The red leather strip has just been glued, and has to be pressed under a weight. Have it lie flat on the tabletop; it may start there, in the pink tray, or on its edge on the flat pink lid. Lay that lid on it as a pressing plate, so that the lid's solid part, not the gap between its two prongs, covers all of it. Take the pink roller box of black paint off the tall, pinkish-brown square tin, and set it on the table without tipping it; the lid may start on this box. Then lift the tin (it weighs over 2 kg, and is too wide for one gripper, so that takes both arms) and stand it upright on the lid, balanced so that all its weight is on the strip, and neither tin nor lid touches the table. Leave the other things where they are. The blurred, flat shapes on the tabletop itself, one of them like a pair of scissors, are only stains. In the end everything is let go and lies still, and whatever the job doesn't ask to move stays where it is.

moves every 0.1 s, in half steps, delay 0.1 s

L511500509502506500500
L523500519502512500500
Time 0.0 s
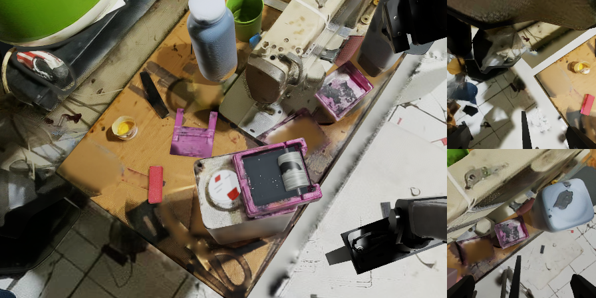C572 R560643342485589544595501530092 L392639284484588545594499535092

L547500534506522499500
L565500548508532499500
L558500545510528497500
L562498544512532496500
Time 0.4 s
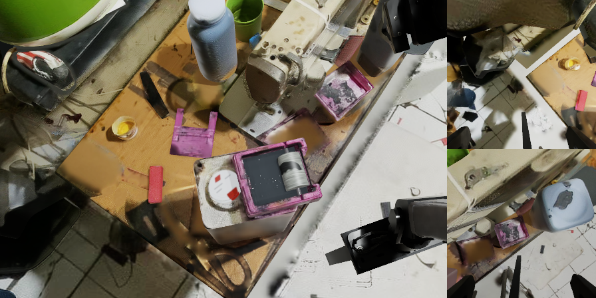C572 R560643342485589544595501530092 L399639288489587547597499524092

L570498543514536496500
L568498540514534496500
L575494533518538496500
L580488528522542495500
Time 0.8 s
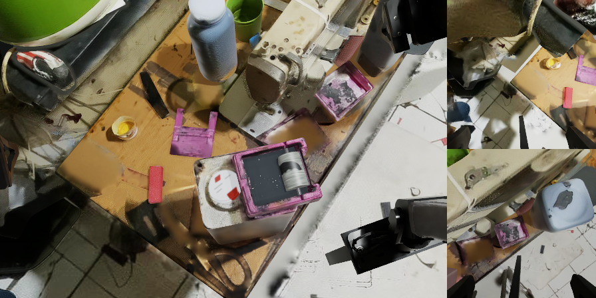C572 R560643342485589544595501530092 L410640294500586551600496507092

L567484520520536495500
L574476513524540495500
L582472508526544495500
L573476503524538497500
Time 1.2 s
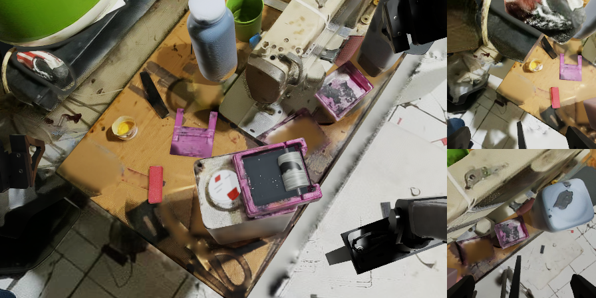C572 R560643342485589544595501530092 L420641296512583555599493489092

L579474500524540497500
L583474500526542497500
L575476501522538495500
L579474500522538495500
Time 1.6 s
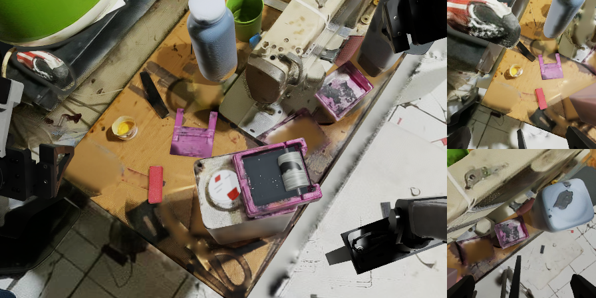C572 R560643342485589544595501530092 L430640295522579557596493473092

L585472499524540495500
L582474498522538495500
L586472495522540495500
L589468499522540495500
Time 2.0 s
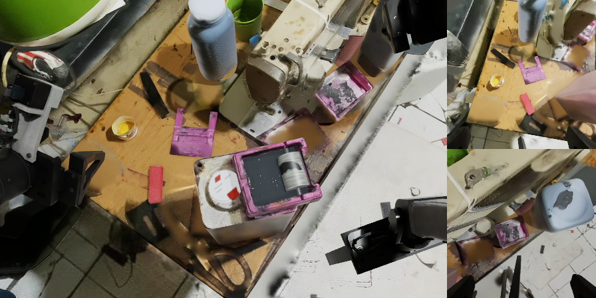C572 R560643342485589544595501530092 L442639295533576556589493456092

L587472499522538495500
L589474499522538495500
L591476500520538495500
L591478500520538495500
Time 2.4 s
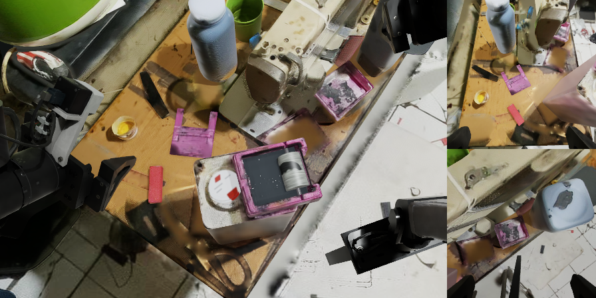C572 R560643342485589544595501530092 L454637294544572554580496440092

L593480500520538495500
L595482502520538495500
L597484500518538496500
L598484495518538496500
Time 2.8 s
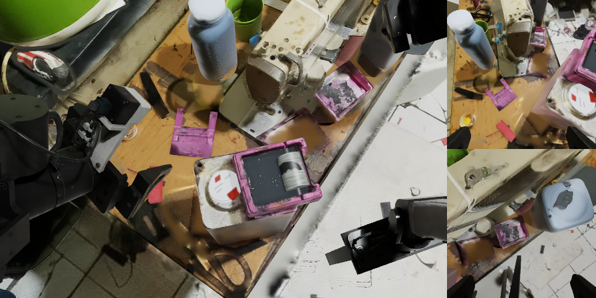C572 R560643342485589544595501530092 L470635292556568548565500424092

L598482493520536495500
L599478489522536495500
L597474488523536493500
L595476490524534495500
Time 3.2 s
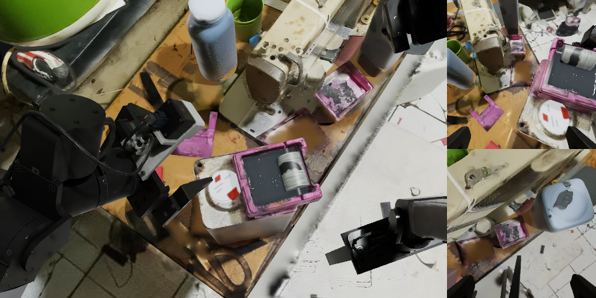C572 R560643342485589544595501530092 L484636288564565540550504414092

L597474490523534493500
L574472495519526493500
L568468497521522493500
L562462496521520491500
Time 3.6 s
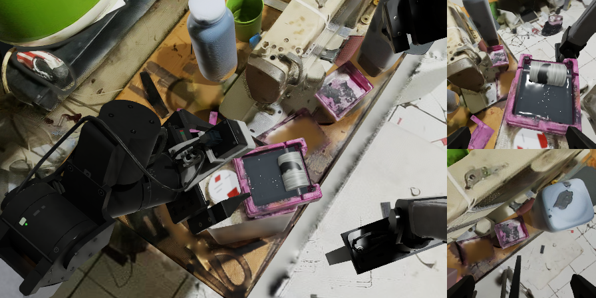C572 R560643342485589544595501530092 L495638286569564533538507408092

L565464492521522491500
L558468497519518492500
L548468500519514492500
L541472503517512492500
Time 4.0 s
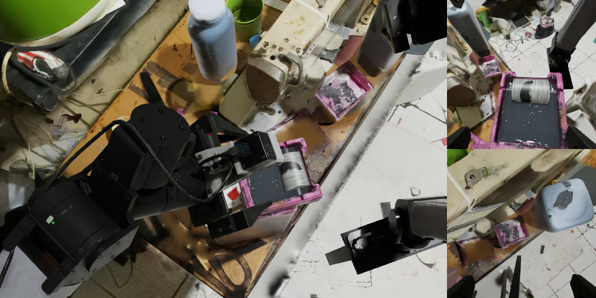C572 R560643342485589544595501530092 L503637283572563529529510405092

L535474504517510492500
L531478504515508492500
L529482504513508494500
L527488505513508494500
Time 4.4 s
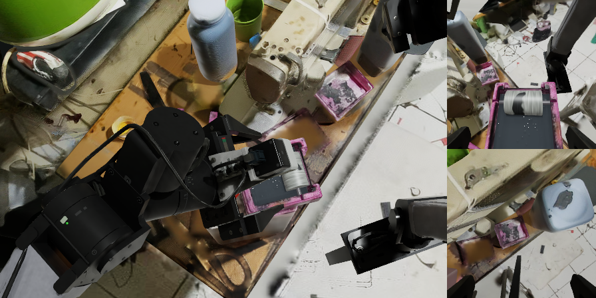C572 R560643342485589544595501530092 L507637282575560528525513404092

L521494505512506496500
L515498506509504495500
L513500506508502497500
L511500505508502497500
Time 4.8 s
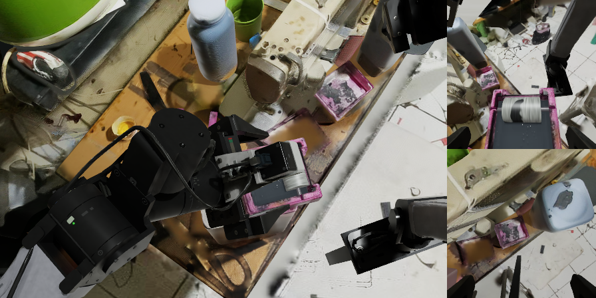C572 R560643342485589544595501530092 L508637282576559528524514404092

L509492505508502497500
L509494505508502497500
L509494505508502497500
L509494505508502497500
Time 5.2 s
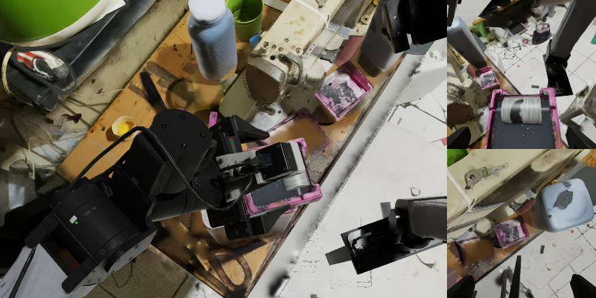C572 R560643342485589544595501530092 L508637283576559528524515404092

L506496503506502497500
L506496503506502497500
L506496503506502499500
L506494503506502497500
L506494503506502497500
L506494503506502497500
L506494503506502497500
L506494503506502497500
L506496503506502499500
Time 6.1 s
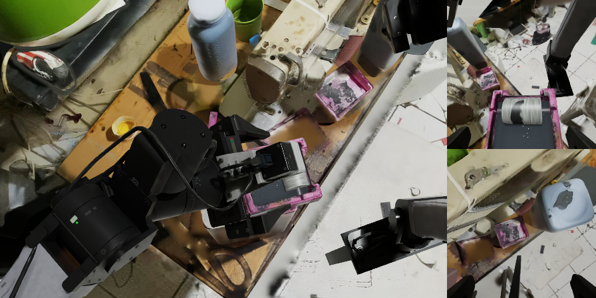C572 R560643342485589544595501530092 L509637283576559528524515404092

L506496501
hold
hold
hold
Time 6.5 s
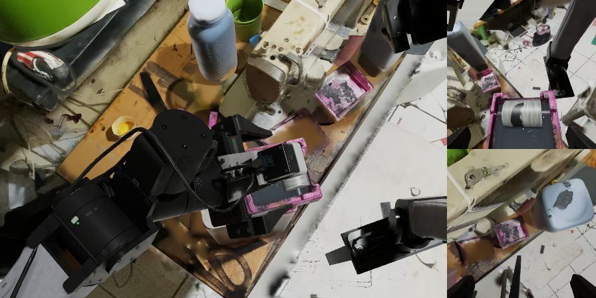C572 R560643342485589544595501530092 L509637283577558528523517404092

hold
L502504502
L504508499
L508518497
L507526495
L504530498
L502526500
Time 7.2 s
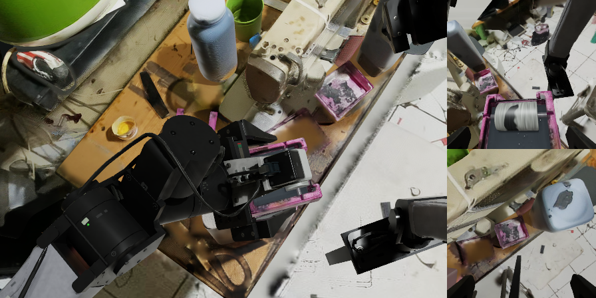C572 R560643342485589544595501530092 L511641282576559527521517404092

L499518504
L497508508
L494498513501500494500
L490500515497500494500
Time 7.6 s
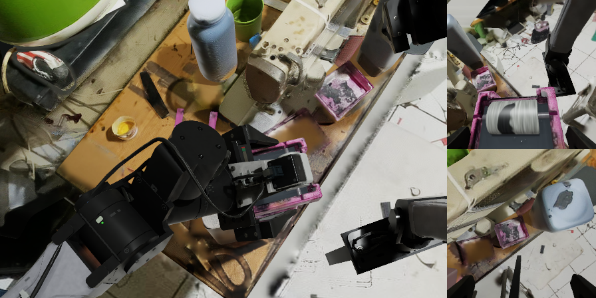C572 R560643342485589544595501530092 L511645282576559527521517404092

L490504515487500494500
L492510513479500493500
L495516509473502491500
L495520507471500492500
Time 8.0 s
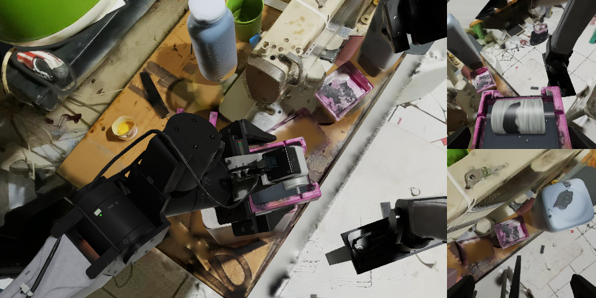C572 R560643342485589544595501530092 L511646284578558524521512403092

L495516505475498495500
L496516502479496497500
L496518502483496496500
L494520501486496498500
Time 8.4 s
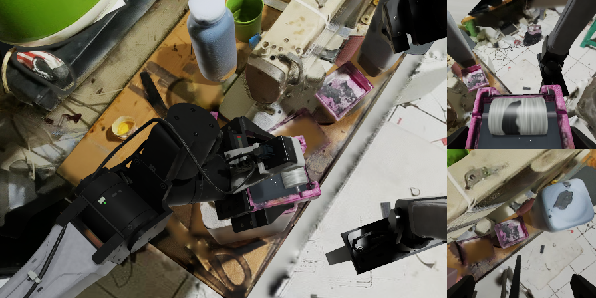C572 R560643342485589544595501530092 L511647285579558520521506402092

L494522501488498498500
L494518501488498498500
L496512501489498495500
L496508501490498497500
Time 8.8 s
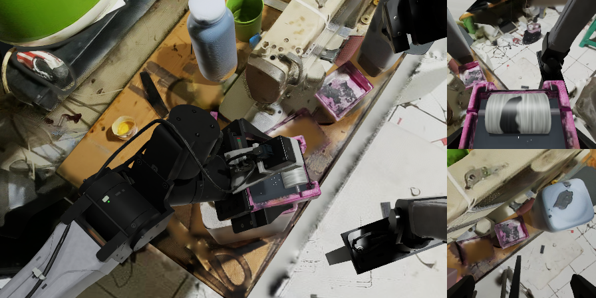C572 R560643342485589544595501530092 L511650285579559520521504402092

L496506501492498497500
L496504501492498497500
L496504501492498497500
L496504501492498497500
L496504501492498497500
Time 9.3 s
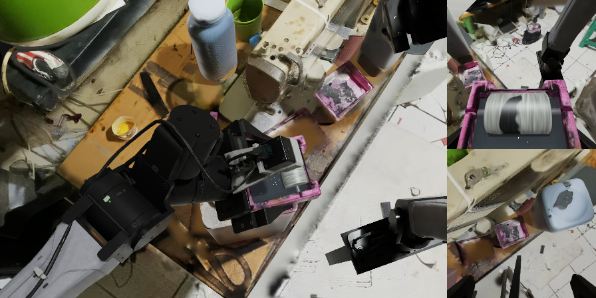C572 R560643342485589544595501530092 L511650285579559519522503402092

L496502501492498497500
L496502501494498499500
hold
hold
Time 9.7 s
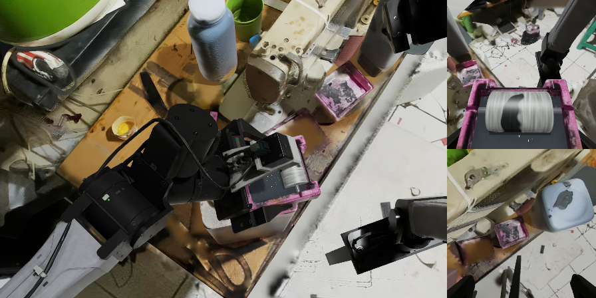C572 R560643342485589544595501530092 L510650285579558518522501403092

hold
L498502498498500500489
L498502498498500500489
L498502500498500500493
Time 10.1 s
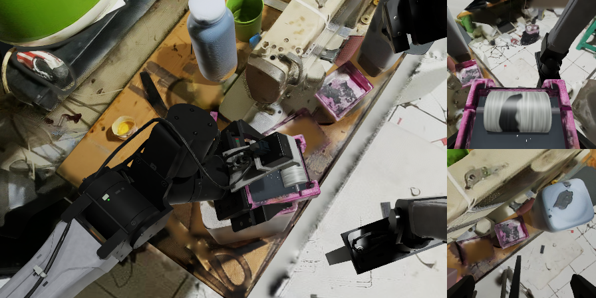C572 R560643342485589544595501530092 L510650285579558518522500403089

L498502500498500500493
L498502500498500500493
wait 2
L500496500
L500492500
L498474502
L497458504
L480446521500496500490
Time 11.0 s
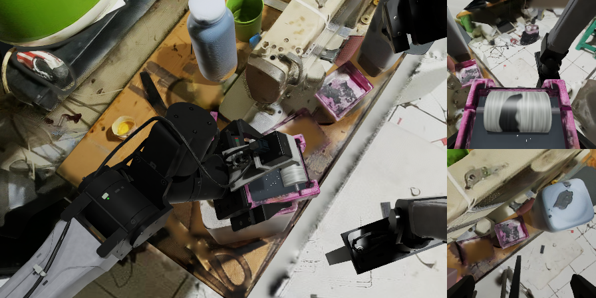C572 R560643342485589544595501530092 L510650285579559518523499403089

L468436534504494498490
L456436548505492495490
L453440554509492493490
L463448543511498495490
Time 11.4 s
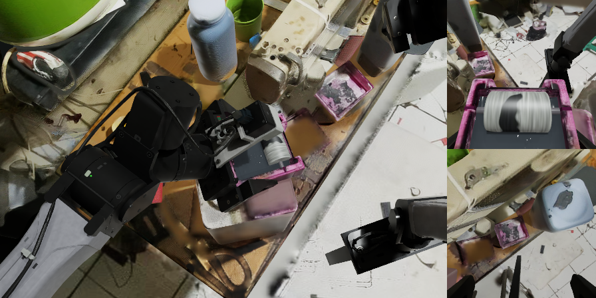C572 R560643342485589544595501530092 L502647295575562523533495406089

L463458541511500495490
L463458543513500494490
L465456539515500492490
L463462541515498492490
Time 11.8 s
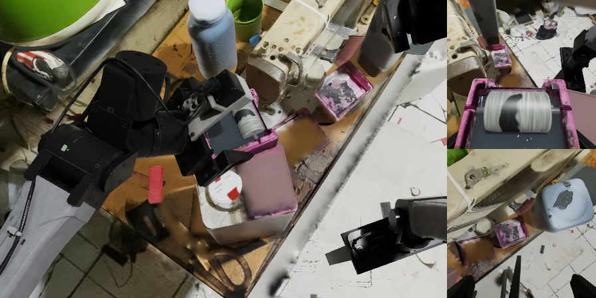C572 R560643342485589544595501530092 L493649304572563528540494409089

L463468543517498492490
L469472538517498492490
L467488539517496494490
L467502539517494494490
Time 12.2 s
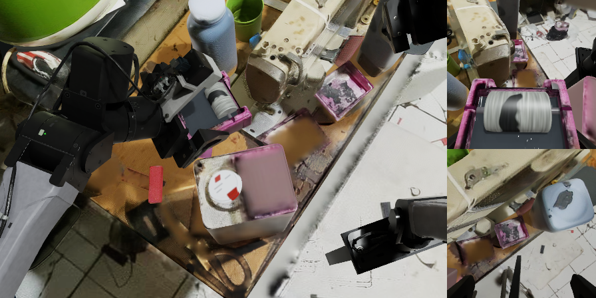C572 R560643342485589544595501530092 L485650310570563533547493412089

L472506534517496494490
L470508530519494493490
L467506526523492493490
L473502522525492493490
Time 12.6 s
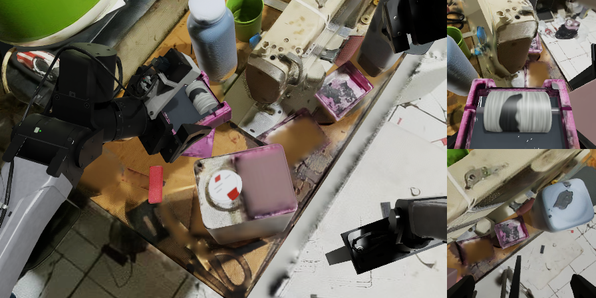C572 R560643342485589544595501530092 L478659314567565536554491416089

L466494514528490494490
L461482513531486494490
L463468513533486494490
L457472514533482494490
